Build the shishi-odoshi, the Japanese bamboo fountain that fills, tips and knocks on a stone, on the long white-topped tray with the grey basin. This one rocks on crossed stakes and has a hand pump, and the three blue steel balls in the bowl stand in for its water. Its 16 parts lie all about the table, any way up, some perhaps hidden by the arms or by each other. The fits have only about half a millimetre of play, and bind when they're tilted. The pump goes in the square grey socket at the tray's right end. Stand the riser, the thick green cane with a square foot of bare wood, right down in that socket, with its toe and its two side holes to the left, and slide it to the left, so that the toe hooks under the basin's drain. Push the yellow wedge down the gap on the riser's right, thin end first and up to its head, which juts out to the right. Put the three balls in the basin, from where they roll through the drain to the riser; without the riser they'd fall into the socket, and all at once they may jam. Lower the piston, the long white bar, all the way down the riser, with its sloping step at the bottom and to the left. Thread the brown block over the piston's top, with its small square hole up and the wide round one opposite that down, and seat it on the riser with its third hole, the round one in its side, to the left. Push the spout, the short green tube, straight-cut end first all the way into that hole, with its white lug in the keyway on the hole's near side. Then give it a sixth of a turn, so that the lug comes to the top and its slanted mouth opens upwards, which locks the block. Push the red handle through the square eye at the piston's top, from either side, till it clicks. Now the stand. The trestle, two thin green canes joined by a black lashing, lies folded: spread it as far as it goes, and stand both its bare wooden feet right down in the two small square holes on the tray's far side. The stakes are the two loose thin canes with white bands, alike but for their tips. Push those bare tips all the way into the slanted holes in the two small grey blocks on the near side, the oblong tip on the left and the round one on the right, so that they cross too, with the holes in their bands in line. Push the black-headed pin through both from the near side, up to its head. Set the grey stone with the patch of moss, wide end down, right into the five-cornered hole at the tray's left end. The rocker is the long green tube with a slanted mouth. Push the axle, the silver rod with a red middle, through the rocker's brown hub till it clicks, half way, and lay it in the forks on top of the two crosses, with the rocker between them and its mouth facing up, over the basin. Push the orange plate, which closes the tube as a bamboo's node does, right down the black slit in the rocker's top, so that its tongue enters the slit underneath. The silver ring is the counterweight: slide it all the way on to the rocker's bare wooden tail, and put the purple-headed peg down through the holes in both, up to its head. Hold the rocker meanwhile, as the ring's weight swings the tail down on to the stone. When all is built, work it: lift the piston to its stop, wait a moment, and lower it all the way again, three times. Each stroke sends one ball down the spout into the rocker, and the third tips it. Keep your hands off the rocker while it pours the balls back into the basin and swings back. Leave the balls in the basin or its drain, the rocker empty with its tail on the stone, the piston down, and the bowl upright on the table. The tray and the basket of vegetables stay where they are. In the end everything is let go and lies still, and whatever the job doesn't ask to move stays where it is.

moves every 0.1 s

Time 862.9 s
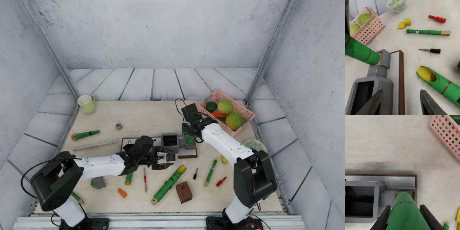C550 R521685378492583556599503510040 L501695348578556529503543410053

R495499498501498500514
R495499498500498500513
R505499498500501497500
R506499498500501497500
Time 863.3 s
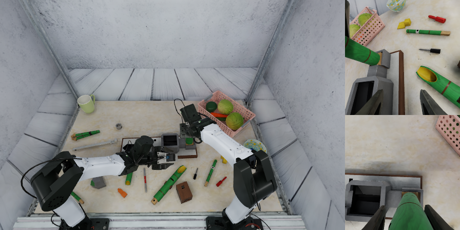C550 R518685378488582556599506512053 L501695348578556529503543410053

R506499498500501497500
R506499498500501497500
R506500498500501497500
R506500498500501497500
R506499498500501497500
R506500499
R506500499
R506499499
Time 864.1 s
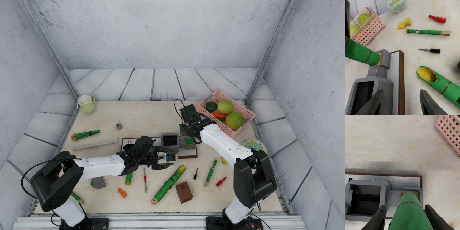C550 R518685377489582556599505512053 L501695348578556529503543410053

R506499500
R505498501
R504497502
R503497502
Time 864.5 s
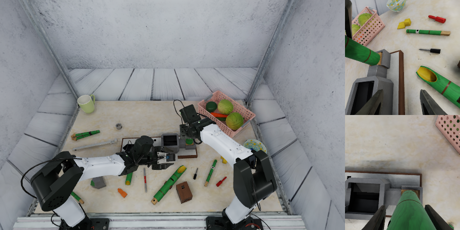C550 R519686376489583555599505512053 L501695348578556529503543410053

R503497502
R503497503
R503498503
R502498502
R501498502
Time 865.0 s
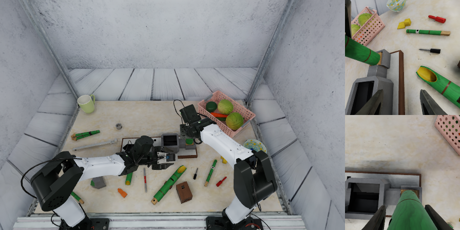C550 R519685376490583555599504512053 L501695348578556529503543410053

R500499502
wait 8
R501491496
R503483491
R505472484500501500500
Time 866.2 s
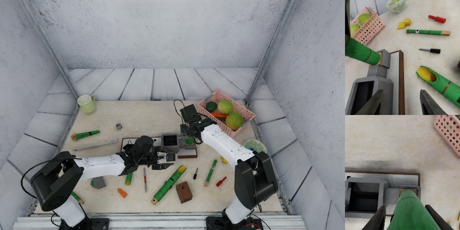C550 R520683376490582556599504512053 L501695348578556529503543410053

R508463478500502500500
R514468475500503499500
R518479471500504499500
R526502471499505499500
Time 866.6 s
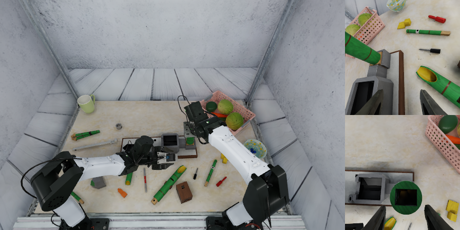C550 R523671370490579560599504511053 L501695348578556529503543410053

R532522472499506499500
R529530478498506498500
R529530485500507499500
R527526491504506500500
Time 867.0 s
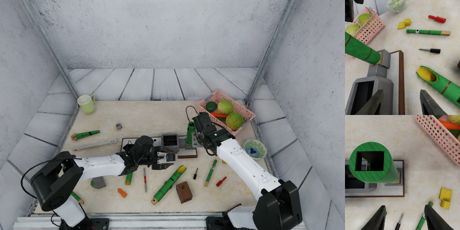C550 R532679362494580559600503506053 L501695348578556529503543410053

R530528490505507501500
R531529490505507500500
R529527491506506500500
R529528492506506500500
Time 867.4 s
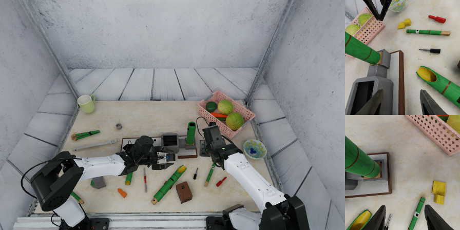C550 R542688357498578562600503499053 L501695348578556529503543410053

R529528491507507500500
R529528492507507500500
R529527491507507499500
R529526492506507499500
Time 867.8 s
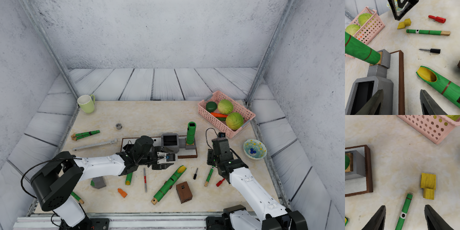C550 R553699352505575566599503489053 L501695348578556529503543410053

R525523493506507499500
R521520495505506499500
R517517497505505499500
R512511499504503499500
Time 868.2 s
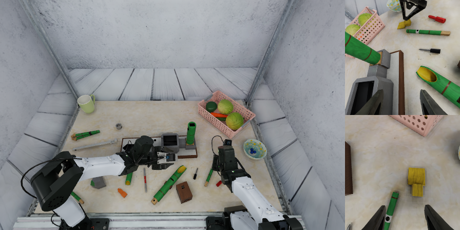C550 R560706349511572568598502483053 L501695348578556529503543410053

R510509499503503500500
R509508498503503500500
R509509497502503500500
R508511496
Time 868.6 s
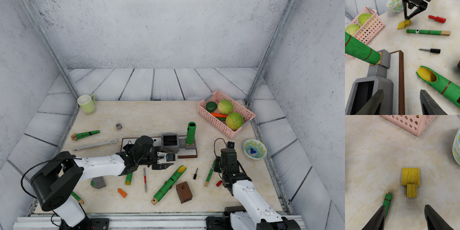C550 R563708349513570570598502479053 L501695348578556529503543410053

R507510496501502500500
R506510496
R505511496500501500500
R505509496
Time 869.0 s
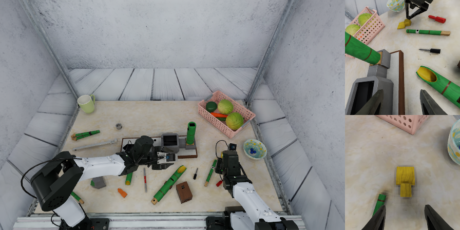C550 R565709348515569571597502477053 L501695348578556529503543410053

R502507497
R500507497
R499506498
R499507497
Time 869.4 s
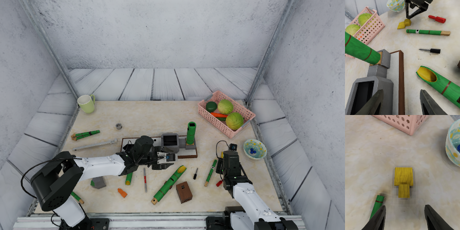C550 R566709348516568571597501477053 L501695348578556529503543410053

R499507497
R498507497
R498506497
R499505498
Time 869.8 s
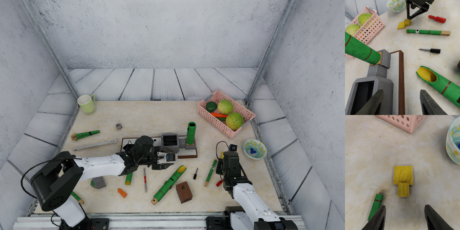C550 R566710347516569571597501477053 L501695348578556529503543410053

R499503499
R500502499
hold
hold
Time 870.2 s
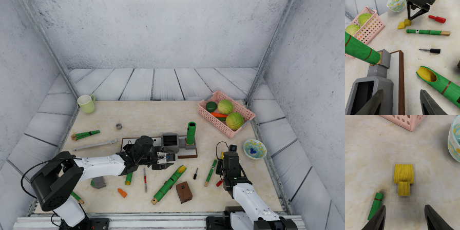C550 R566711347515569570597502477053 L501695348578556529503543410053

hold
R501506506501501500488
R502512510501501499488
R502511511501501500493
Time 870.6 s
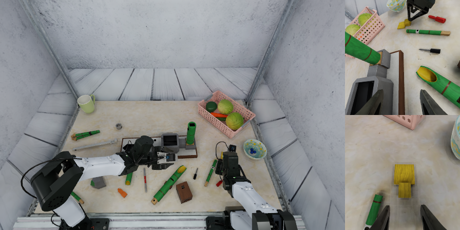C550 R566714348515571569597501477041 L501695348578556529503543410053

R503507512
R503500515505500500500
R502500516505500500500
R502502513504499499500
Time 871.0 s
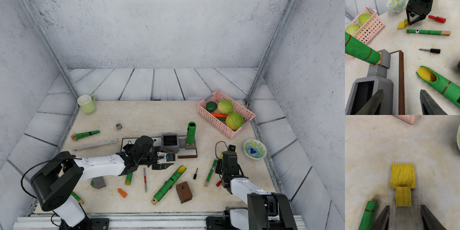C550 R567717350516571569597501476041 L501695348578556529503543410053

R502501512504500499500
R501498509503500500500
R501499509
R501500509
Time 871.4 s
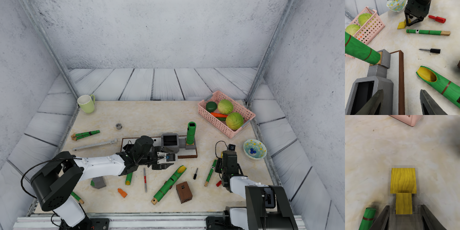C550 R568719352516570570597501476041 L501695348578556529503543410053

R501502509
R500499508
R500495508503499500500
R500495506
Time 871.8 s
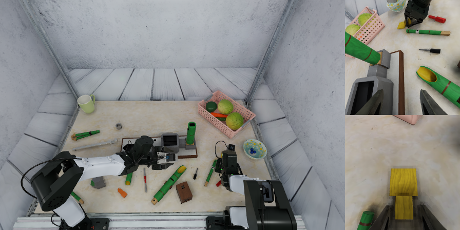C550 R568720353516570570597501476041 L501695348578556529503543410053

R500495506
R500496505
R500496505
R500496504
R500497504
R500497504
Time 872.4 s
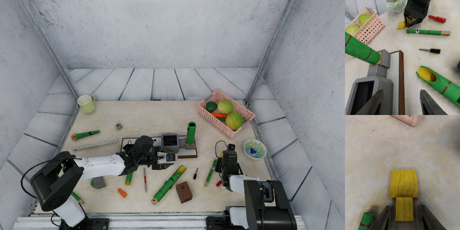C550 R568720354516569570597502477041 L501695348578556529503543410053

R500497504
R500498502
hold
hold
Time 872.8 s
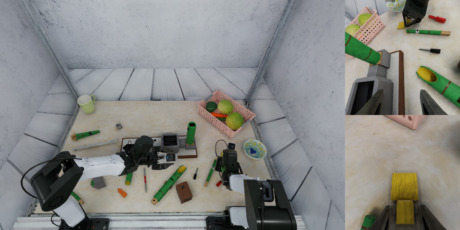C550 R568719355516569571597502477041 L501695348578556529503543410053

hold
R500501499500500500460
R500500499500500500460
R500500500500500500482
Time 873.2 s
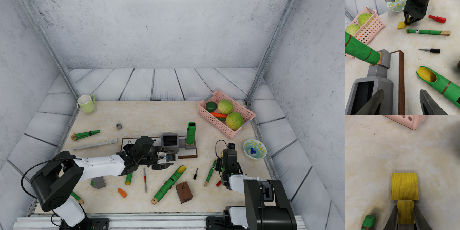C550 R568719355516569571597502477019 L501695348578556529503543410053

R500501499500500500483
R500501499500501500483
R500501499500500500483
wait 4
R500501498
R500501498
R500501498
R500502498
R500502498
hold
hold
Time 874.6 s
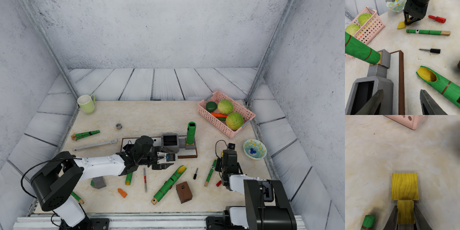C550 R568719355516569571597502477019 L501695348578556529503543410053

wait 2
R500490500
R500481500
R497467504500502504490
R495458510500504508490
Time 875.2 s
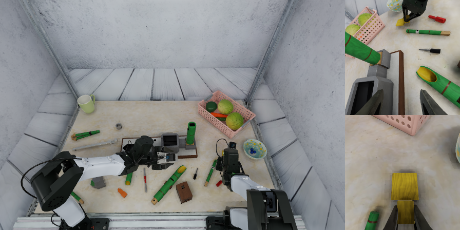C550 R568713355515567572597503476019 L501695348578556529503543410053

R491456514498507514490
R488461513495509520490
R489478505493507517490
R487480504492509519490
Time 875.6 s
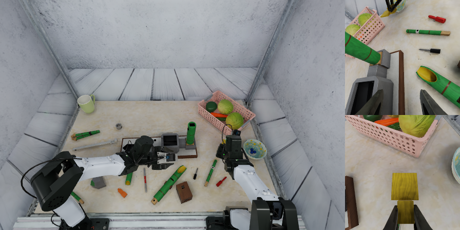C550 R565699361510568572594517471019 L501695348578556529503543410053

R486479505491510521490
R488480506493509518490
R487473510495510519490
R486473509493511521490
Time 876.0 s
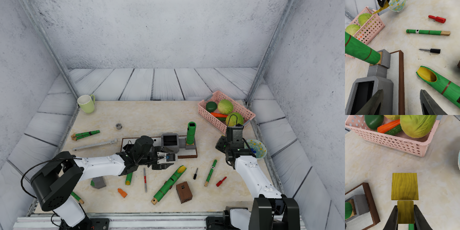C550 R562692365505573568587531462019 L501695348578556529503543410053

R488479507493509518490
R487473510493511519490
R485472509492512521490
R488479507493510517490
